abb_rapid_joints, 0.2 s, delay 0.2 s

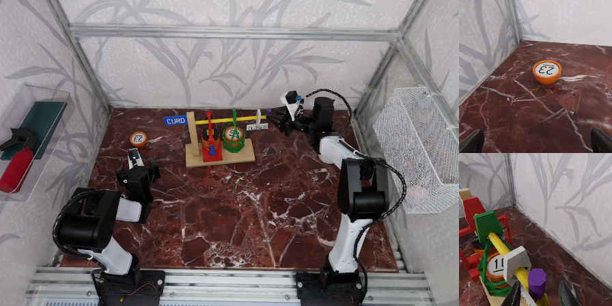R joints 4 115 80 16 -54 -14, 521 -138 224, 52 84 -18, 85 -53 -1, 36. L joints -5 93 20 53 -28 -3, 380 348 96, 87 39 -30, 37 -92 -11, 96. Camera -146 6 945, 57 0 -82, 2 -100 1
T_ROB_R: MoveAbsJ [3.8,114.6,79.7,16.4,-53.6,-14.4], vmax, fine, tool0;
T_ROB_R: g_MoveTo 36.4;
T_ROB_L: MoveAbsJ [-4.7,93.5,20.4,53.1,-27.9,-2.9], vmax, fine, tool0;
T_ROB_L: g_MoveTo 95.8;

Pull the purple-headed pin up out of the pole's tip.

T_ROB_R: MoveAbsJ [4.5,114.8,79.9,17.6,-52.7,-13.3], vmax, fine, tool0;
T_ROB_R: g_MoveTo 36.2;
